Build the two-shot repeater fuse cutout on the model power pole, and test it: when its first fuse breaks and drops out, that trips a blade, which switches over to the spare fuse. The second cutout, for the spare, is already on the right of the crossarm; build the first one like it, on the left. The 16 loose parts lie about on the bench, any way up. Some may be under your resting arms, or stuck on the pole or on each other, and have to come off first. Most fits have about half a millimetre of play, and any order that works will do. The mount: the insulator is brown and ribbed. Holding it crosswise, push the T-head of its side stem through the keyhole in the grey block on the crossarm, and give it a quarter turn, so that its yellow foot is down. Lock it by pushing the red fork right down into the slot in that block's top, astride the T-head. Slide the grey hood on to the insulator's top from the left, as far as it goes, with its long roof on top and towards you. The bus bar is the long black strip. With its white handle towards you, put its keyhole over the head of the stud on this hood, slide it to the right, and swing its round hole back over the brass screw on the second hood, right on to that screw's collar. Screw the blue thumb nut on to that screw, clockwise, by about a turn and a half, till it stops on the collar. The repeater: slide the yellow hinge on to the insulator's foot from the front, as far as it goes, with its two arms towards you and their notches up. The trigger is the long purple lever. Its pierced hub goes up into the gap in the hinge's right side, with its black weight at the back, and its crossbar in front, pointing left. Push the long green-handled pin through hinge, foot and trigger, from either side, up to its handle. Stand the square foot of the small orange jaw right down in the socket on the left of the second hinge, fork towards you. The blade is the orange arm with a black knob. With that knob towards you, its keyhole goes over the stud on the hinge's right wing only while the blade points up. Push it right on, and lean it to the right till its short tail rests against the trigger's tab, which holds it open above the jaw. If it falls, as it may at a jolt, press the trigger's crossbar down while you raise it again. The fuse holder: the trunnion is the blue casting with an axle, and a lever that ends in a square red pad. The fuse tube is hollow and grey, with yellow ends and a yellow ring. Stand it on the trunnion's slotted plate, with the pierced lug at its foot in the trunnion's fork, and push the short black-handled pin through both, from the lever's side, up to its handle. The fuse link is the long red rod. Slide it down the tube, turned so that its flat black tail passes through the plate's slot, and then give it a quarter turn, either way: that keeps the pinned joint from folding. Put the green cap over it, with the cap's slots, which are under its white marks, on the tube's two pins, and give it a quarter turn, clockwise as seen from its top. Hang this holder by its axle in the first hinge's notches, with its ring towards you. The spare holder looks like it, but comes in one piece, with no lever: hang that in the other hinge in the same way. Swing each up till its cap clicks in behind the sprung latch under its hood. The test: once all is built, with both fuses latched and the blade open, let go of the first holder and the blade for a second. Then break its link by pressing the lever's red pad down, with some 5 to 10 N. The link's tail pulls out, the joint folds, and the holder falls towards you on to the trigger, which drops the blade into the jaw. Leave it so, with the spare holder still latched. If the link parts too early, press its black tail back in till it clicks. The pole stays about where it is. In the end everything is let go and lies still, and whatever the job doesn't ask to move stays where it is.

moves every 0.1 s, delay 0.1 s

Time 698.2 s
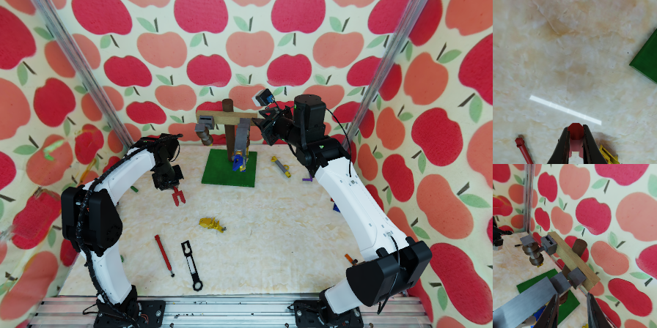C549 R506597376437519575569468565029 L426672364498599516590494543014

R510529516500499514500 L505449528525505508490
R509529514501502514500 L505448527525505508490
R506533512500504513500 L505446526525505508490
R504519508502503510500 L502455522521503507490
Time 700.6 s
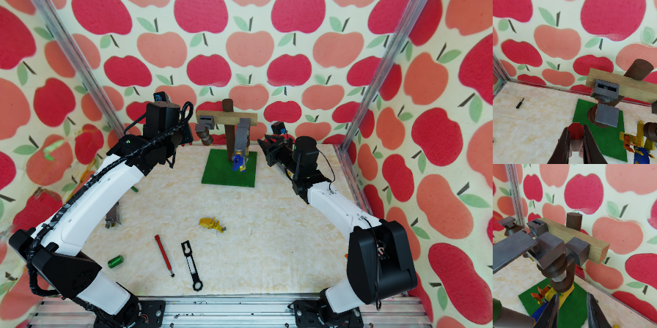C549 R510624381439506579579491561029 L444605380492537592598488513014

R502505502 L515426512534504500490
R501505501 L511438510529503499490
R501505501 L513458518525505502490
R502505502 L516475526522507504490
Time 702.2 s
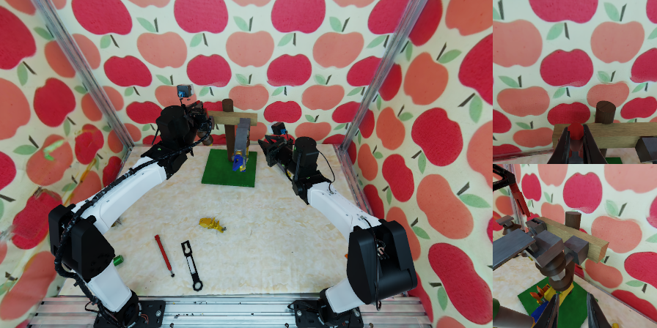C549 R511625381440506580579491560029 L458599398511498599599501489014

R500503501 L499494505507500499490
R500502501 L499492504506500499490
R500502501 L498490503506500499490
R500503501 L498489503506500498490
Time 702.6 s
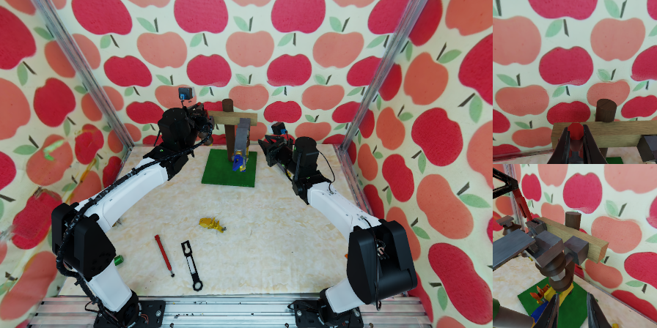C549 R511625381440506580579491560029 L458600398511497599599501489014

R500503501 L498489503506500498490
R500503501 L498489503506500498490
R500503501 L498489503506500498490
R500503501 L498489503506500498490
R500503501 L498490502506500499490
R500503501 L500491501505500499490
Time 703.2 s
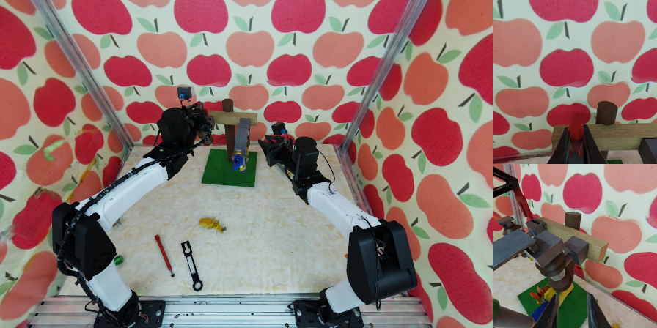C549 R511625381440506580579491560029 L457599399511495599599500489014

R500502501 L500494500503500500490
L501496500
L501498500
hold
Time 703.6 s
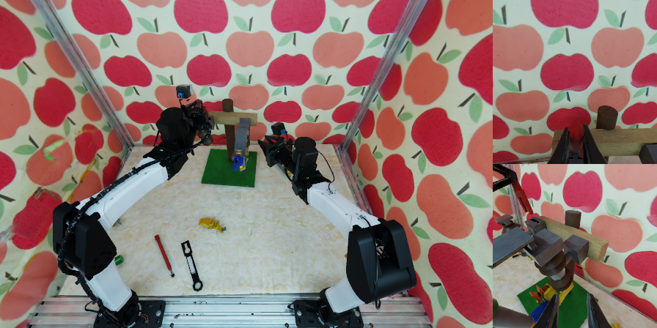C549 R511625381440506580579491560029 L457598399511493599599500489014

L501498500
L501498500
L501498500
L500498500
L500497499
L500497499
L500497499
L501501501501499499490
L502504502502498498490
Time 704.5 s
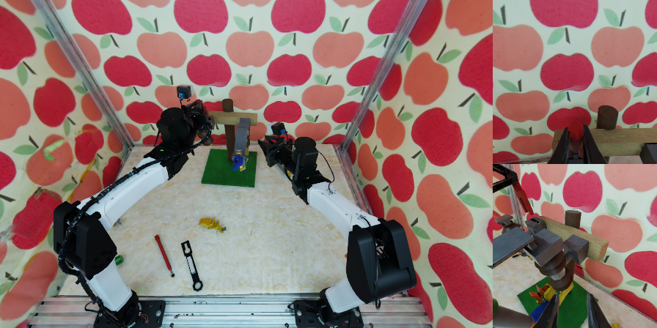C549 R511625381440506580579491560029 L457598399511492599599501489014

L503507503502498498490
L501509502501498498490
L499509502500498498490
L498508502500497498490
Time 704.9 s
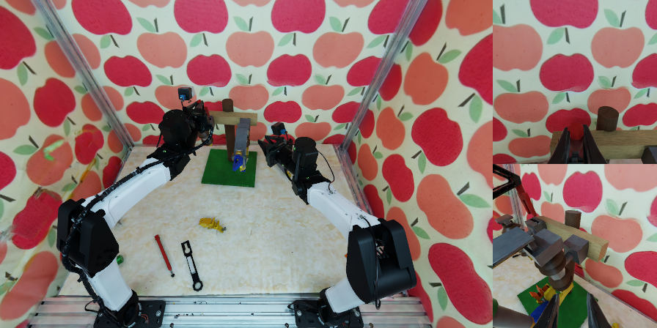C549 R511625381440506580579491560029 L458600401511491599599500489014

L497508503501497498490
L497508503500497499490
L497508502
L498505501
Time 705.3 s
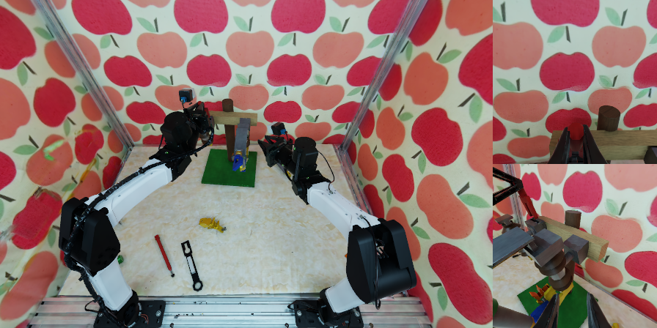C549 R511625381440506580579491560029 L458601401510490599599500490014

L498503500
L498503499
L498504500
L498504500
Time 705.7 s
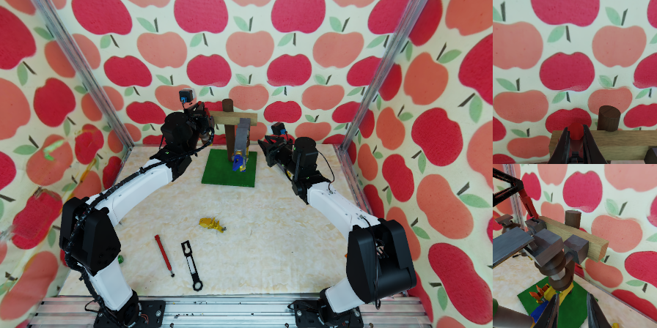C549 R511625381440506580579491560029 L458601401510489599599500490014

L498504500
L498504500
L498504500
L498504500
L498503500
hold
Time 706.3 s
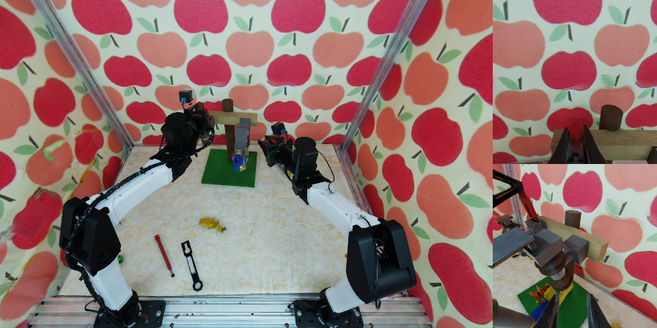C549 R511625381440506580579491560029 L457602401509490599600500491014

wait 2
L502501499
L503502499
L503502499
L503501499
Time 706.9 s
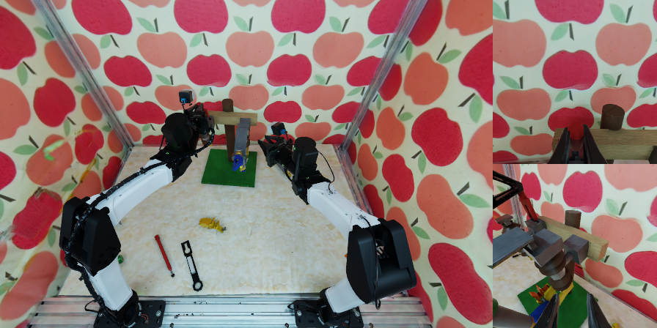C549 R511625381440507580579491560029 L457602401508490599600500492014

L503500499
L503500499
L503500499
L503500499
L503500499
L503500499
L502500500
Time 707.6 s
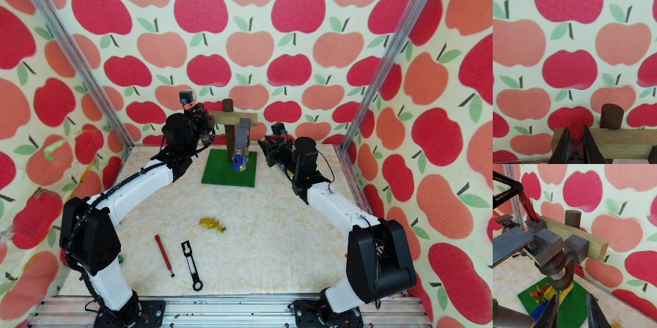C549 R511625381440507580579491560029 L457602401508490599600499492014

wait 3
L499500501
L498501502
L498502502
L498502502
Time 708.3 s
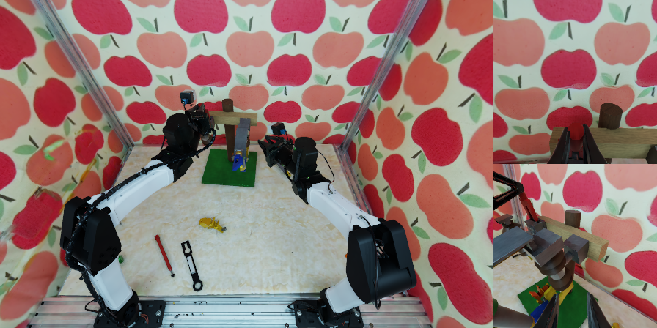C549 R511625381440507580579491560029 L458603401508490599600499492014

L498502501
L498503501
L498505502
L498506503
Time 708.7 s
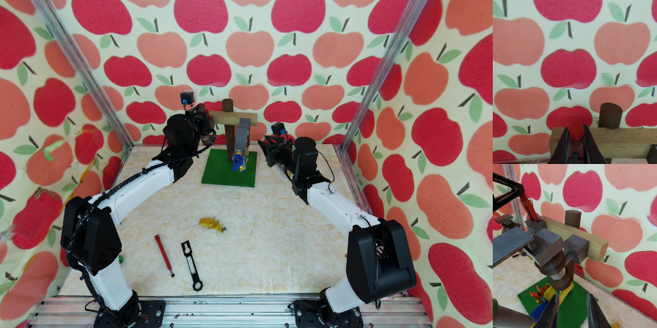C549 R511625381440507580579491560029 L458603401508490599600499492014

L499505503
L499504502
L499503501
hold
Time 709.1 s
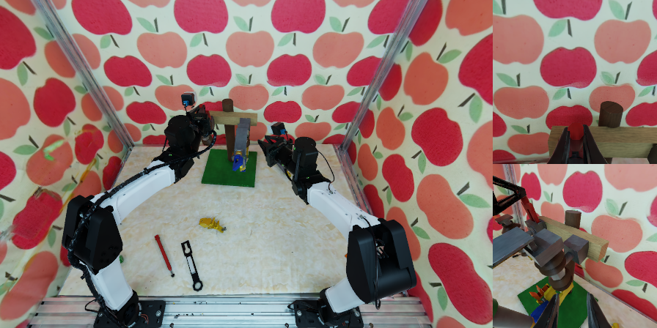C549 R511625381440507580579491560029 L458605402508490599600499492014

hold
hold
hold
L499503502
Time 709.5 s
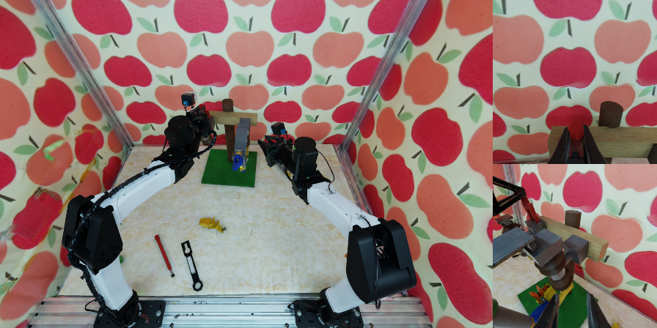C549 R511625381440507580579491560029 L458605402508490599600499492014

L499506503
L499508503
L499510504
L499512505500499500490
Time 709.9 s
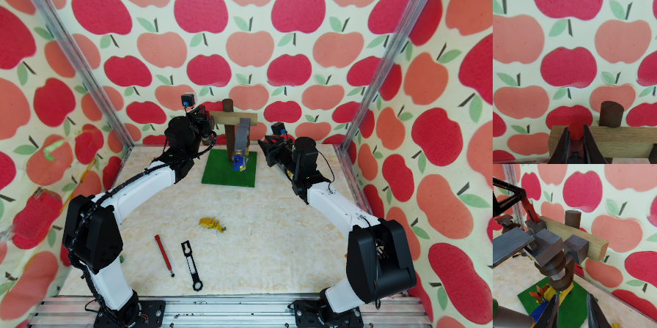C549 R511625381440507580579491560029 L458606402508489599600499492014

L499512505
L499509504
L499505502
L499505502
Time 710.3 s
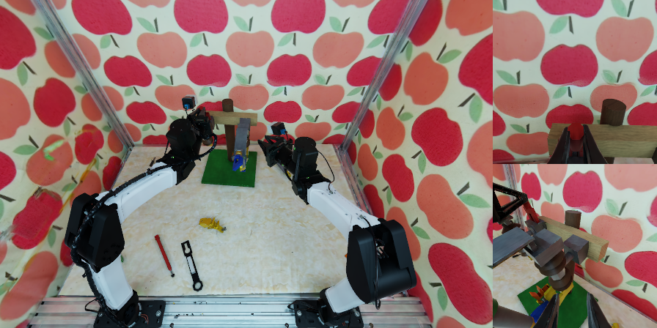C549 R511625381440507580579491560029 L458607403507489599600498492014

L499505502
L499505502
L499505502
L499505502
L499505502
L500505502
L500504502
L499504502
L500504502
L500504502
L500505502499500501490
L501504502500501501490
L501504502
L501504502
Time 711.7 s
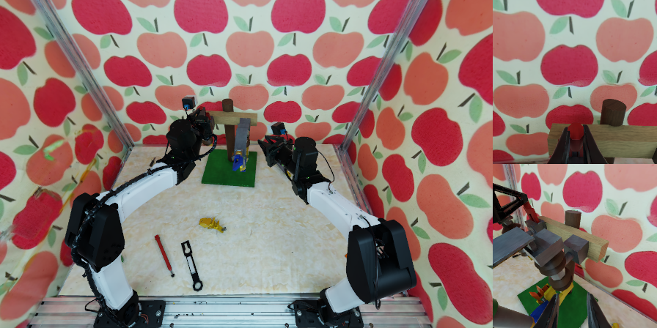C549 R511625381440507580579491560029 L458607403507488599600498492014

L501504502
L501504502
L501504502
L501504502
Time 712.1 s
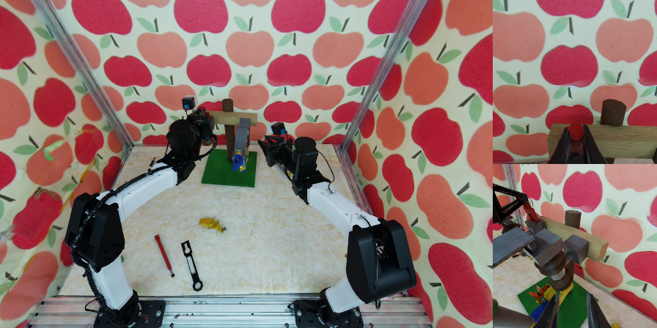C549 R511625381440507580579491560029 L458607403507488599600498492014

L501504501
L501501500
L501502500
L501502500
L501502500
L501502500
L501502500
L501502500
L501502500
L501502500
L501502500
L501501500
L500500499500500500490
L500500499500500500527
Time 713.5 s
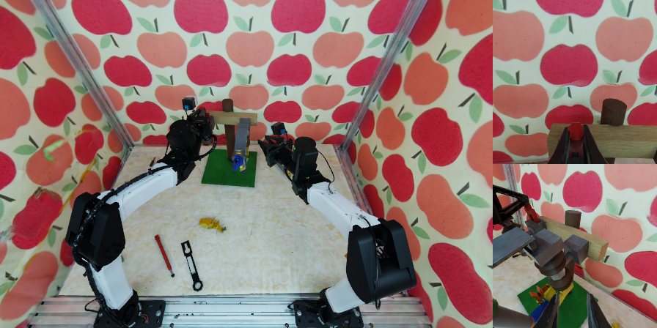C549 R511625381440507580579491560029 L458608403508488599600498492014

L500500500500500500527
L500500500500500500521
hold
hold
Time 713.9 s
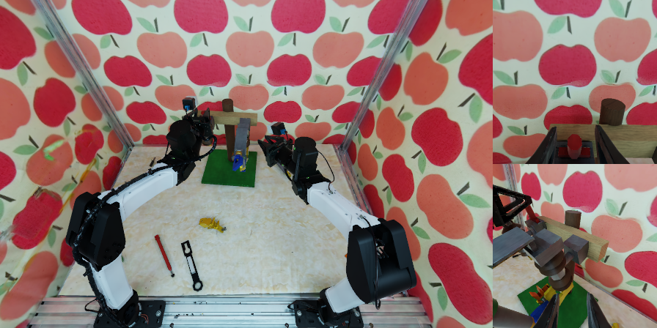C549 R511625381440507580579491560029 L458608403509487599600498490040

hold
L498499499
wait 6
R501512493492500503493 L499501487
R502523487485499507493 L500503475
R500534479479499510500 L498505466
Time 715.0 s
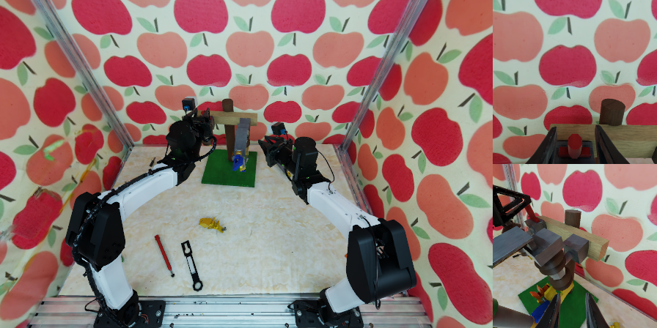C549 R511626381440508580579494561024 L458609402509487599600498491040

R499540472475498512500 L497497461
R498536469476498512500 L486479458505496501500
R498530471478498512500 L475469456508492502500
R498524474482499511500 L471468461509490503500
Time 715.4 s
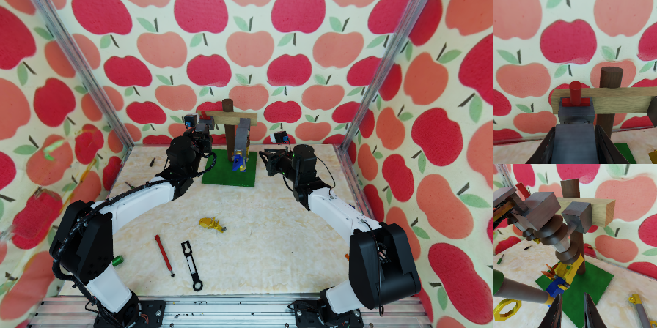C549 R511637376439520577579515559022 L456620393508497600600504492040

R497524475483498510500 L466475467508489503500
R496524475483498509500 L459482472506486503500
R495523474483498509500 L452488474504484502500
R495517478487498507500 L465481480506488500500
